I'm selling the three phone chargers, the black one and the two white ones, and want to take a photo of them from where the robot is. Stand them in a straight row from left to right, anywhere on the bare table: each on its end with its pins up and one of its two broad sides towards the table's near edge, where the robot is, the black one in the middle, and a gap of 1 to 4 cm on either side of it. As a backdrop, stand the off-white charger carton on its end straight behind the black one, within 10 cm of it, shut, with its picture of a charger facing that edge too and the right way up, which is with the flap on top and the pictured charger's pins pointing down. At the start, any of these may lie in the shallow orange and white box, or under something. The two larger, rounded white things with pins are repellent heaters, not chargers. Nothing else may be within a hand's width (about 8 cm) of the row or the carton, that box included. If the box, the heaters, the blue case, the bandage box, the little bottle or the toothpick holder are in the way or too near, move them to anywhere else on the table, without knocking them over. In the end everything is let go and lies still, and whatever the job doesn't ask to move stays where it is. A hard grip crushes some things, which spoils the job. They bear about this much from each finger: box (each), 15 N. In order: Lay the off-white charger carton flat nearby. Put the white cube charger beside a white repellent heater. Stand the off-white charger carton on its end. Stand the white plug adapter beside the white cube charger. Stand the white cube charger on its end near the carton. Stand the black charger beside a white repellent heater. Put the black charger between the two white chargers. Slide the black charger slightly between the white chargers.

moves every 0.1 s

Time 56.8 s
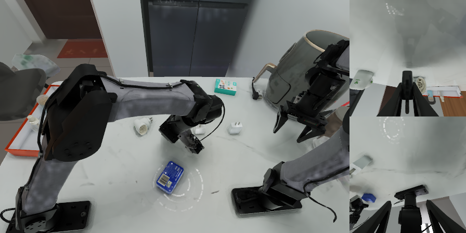C553 R600615314481593470588502453070 L497636332467587536439510422020

L484518498498503510500
L485510498498503510500
L485505499498503510500
L484502499498503510500
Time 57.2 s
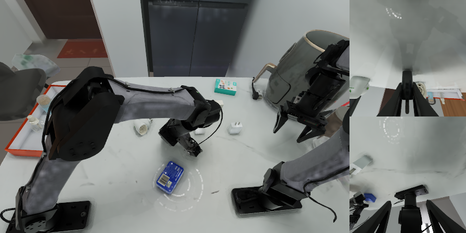C553 R600615314481593470588502453070 L496640332466587536438509422020

L484501498498503509500
L485501498498503509500
L485501498498503509500
L485501497497503509500
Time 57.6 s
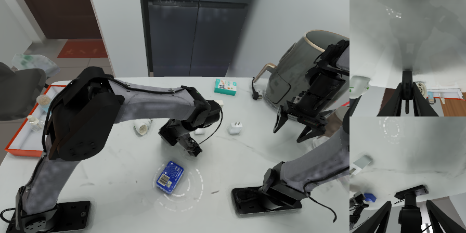C553 R600615314481593470588503452070 L496640333466586537438509422020

L485501497497503509500
L486501497497502508500
L487501496497501508500
L488501496497501507500
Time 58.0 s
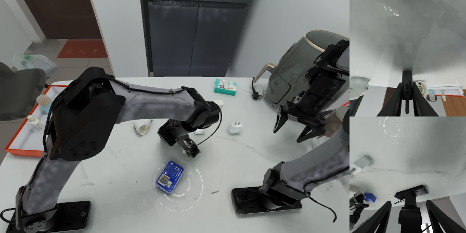C553 R600615314481593470588503452070 L495640333463585537436506424020

L491500496498500505500
L495500497
L498500498
hold
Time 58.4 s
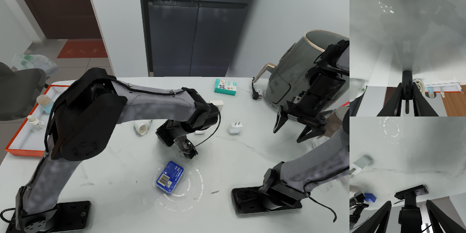C553 R600615314481593470588503452070 L493640332460584537435502424020

hold
hold
hold
L501500500500499499530
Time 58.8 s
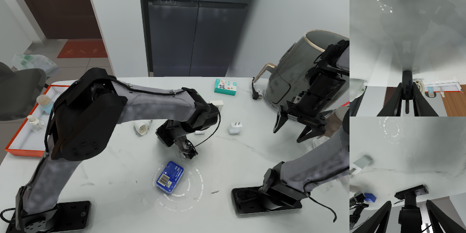C553 R600615314481593470588503452070 L492640332459584536435502424026

L501500500500499499530
L501500500500499498519
L502499500
L502498500
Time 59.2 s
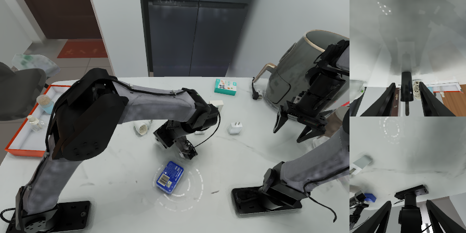C553 R600615314481593470588503452070 L492640332459584536435501424050

L501498501
L501497501
L500496500500500499500
L500490499500500500500
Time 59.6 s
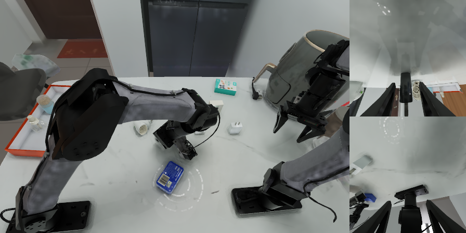C553 R600615314481593470588503452070 L492641331459584535435500424050

L500484498
L503477496499500499500
L508470495498500496500
L516459494491503485500
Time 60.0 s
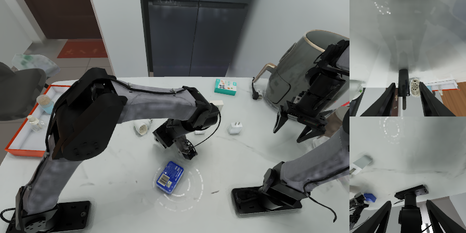C553 R600615314481593470588503452070 L492639330459585532436498423050

L520451491484505475500
L518447493474506463500
L515446497468506454500
L512461501465507450500
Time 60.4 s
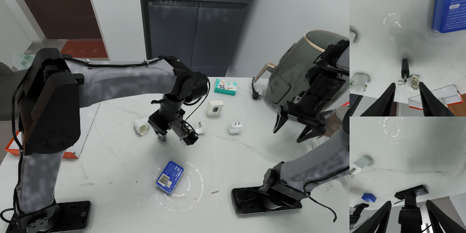C553 R600615314481593470588503452070 L493627330487599509438499422050

L512476501465508448500
L510494500469507453500
L508501502474505458500
L509501504485504469500
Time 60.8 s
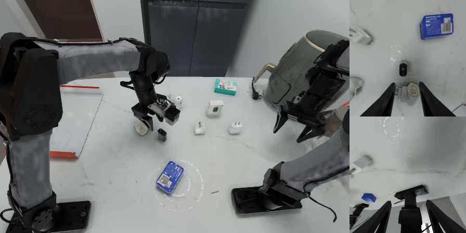C553 R600615314481593470588503452070 L489627331523594477440495420050

L509503505492503480500
L512504502497504487500
L513503501499504491500
L512501500500504492500
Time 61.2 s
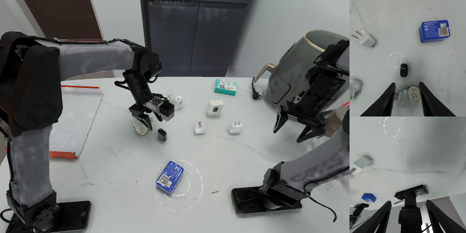C553 R600615314481593470588503452070 L489628332532590472439496420050

L511501501501503493500
L511501502501503494500
L510501502501502494500
L509501502501502495500
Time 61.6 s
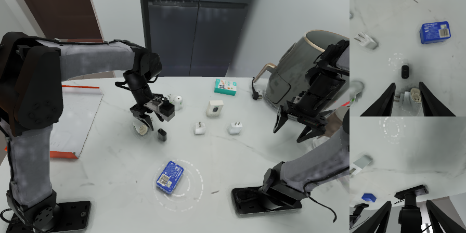C553 R600615314481593470588503452070 L491628332534589471438498421050

L507500501501502497500
L504501500
hold
hold
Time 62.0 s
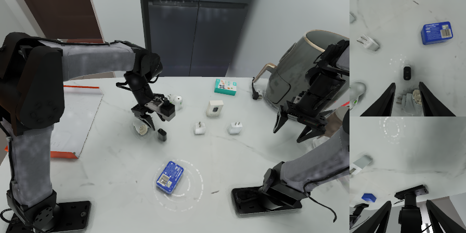C553 R600615314481593470588503452070 L492629332536589471438500422050

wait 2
L504508502501499499500
L508518503502499499500
L509526500
L509530496
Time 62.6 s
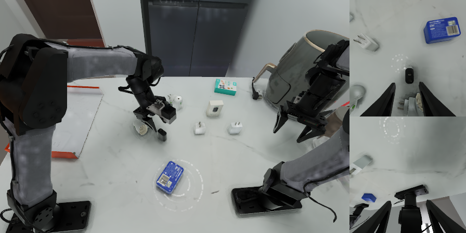C553 R600615314481593470588503452070 L494633332537589472437502423050

L507527495
L505522496499498501500
L503516497
L502512496498498501500
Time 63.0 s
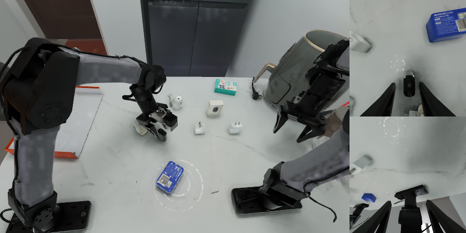C553 R600615314481593470588503452070 L495640331536589472436502423050

L500507496498498501500
L500504496498498501500
L500503497498498501494
L500503496498498502494
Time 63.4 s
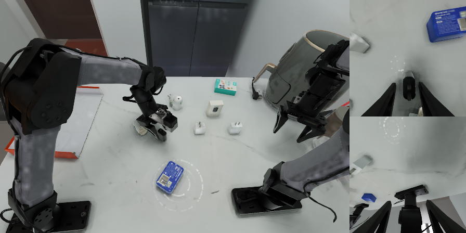C553 R600615314481593470588503452070 L495641331537589472436502423046

L500503496498498502490
L500503497498498502494
L499503497499498502500
L499502498
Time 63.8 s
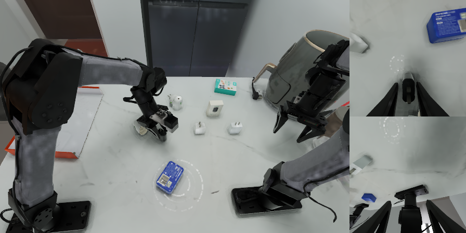C553 R600615314481593470588503452070 L495641330536589471437500422039

hold
hold
L500499502501500500494
L500499501501500500494
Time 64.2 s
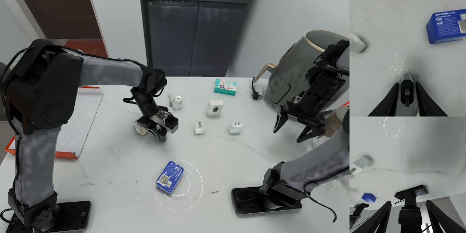C553 R600615314481593470588503452070 L495642329536589471438499422035

L499499501501500500488
L499499501501500500488
L499499501501500500488
L499499501501500500488
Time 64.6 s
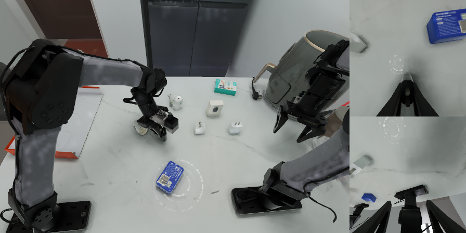C553 R600615314481593470588503452070 L495642330536589471438500422021

L499499501501500500489
L499499501501500500494
L499499501500500500494
L499499501500500500494
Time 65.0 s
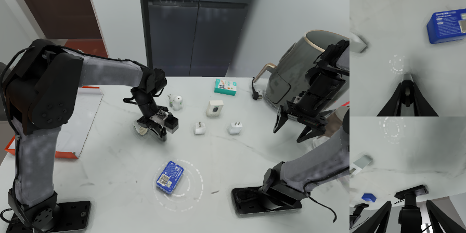C553 R600615314481593470588503452070 L495642330536589471438500422020

L499499501500500500504
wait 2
L499492498
L497486496499500501500
L498477496498499502500
L499467497498497502500
L515454503498488502500
L529446508498479503500
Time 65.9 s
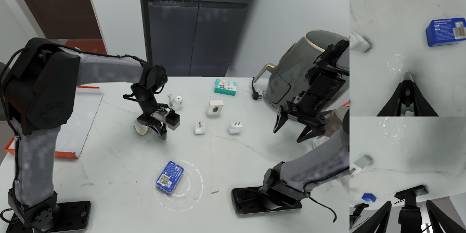C553 R600615314481593470588503452070 L497637330536589471442497419020

L549439512499471502500
L561438513499466502500
L568447515499463501500
L571461518499462500500
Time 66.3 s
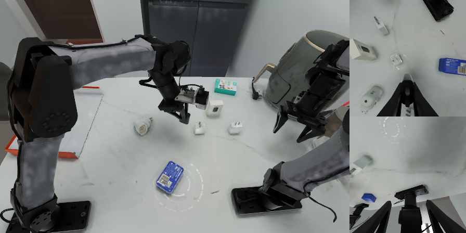C553 R600615314481593470588503452070 L517617334544589486466502406020

L570490520497461501500
L570513523497460502500
L566529521498464502500
L565530521501468500500
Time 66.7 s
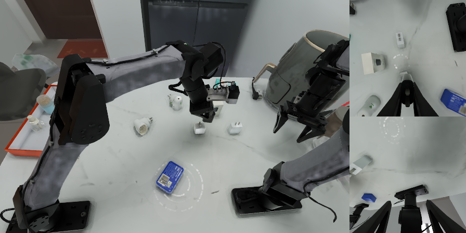C553 R600615314481593470588503452070 L538622336542591496497497400020

L553522520503478496500
L542515519505486493500
L526513517505492493500
L519513518506495493500
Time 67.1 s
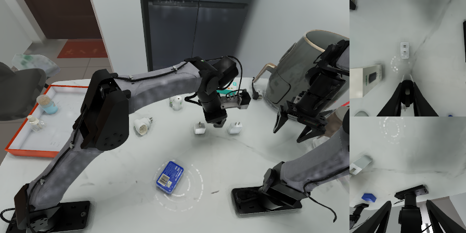C553 R600615314481593470588503452070 L548628337543590502509498400020

L514520515505497495500
L509528511504497497500
L508526510503498498500
L508523509503498498500
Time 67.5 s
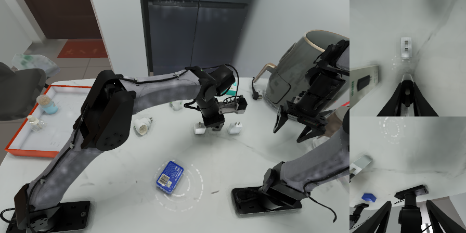C553 R600615314481593470588503452070 L547636337543590502510497401020

L509514510504498497500
L507512509503498498500
L507509509503498498500
L508505509503498497500
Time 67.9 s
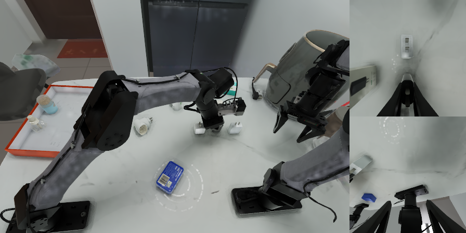C553 R600614314481593470588503452070 L547638337543590502510498401020

L508506508503499497500
L507506508503499498500
L507505508503499498500
L507504508503499498500
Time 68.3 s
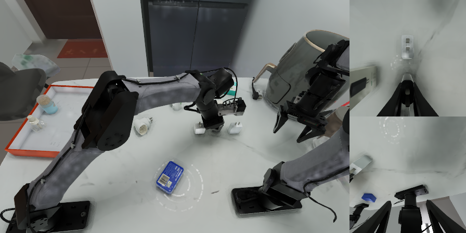C553 R600614314481593470588503452070 L548639337543590503511498401020

L506504508503499498500
L505502506502499498500
L504499504
L503498502
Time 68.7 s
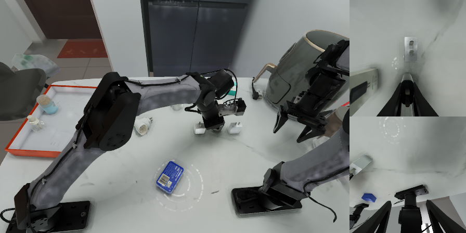C553 R600614314481593470588503452070 L549640339544589505511500401020

L501499501
hold
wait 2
L498501498
L497502496
